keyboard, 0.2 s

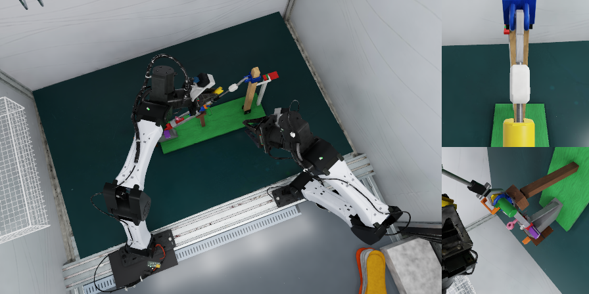R 82 821 273, -73 51 44, 24 81 -53, 31. L -24 824 386, 87 38 32, 34 2 -94, 16. Camera 1093, 0 97 25, 100 0 0

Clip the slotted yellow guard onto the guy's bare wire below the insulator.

L> x16
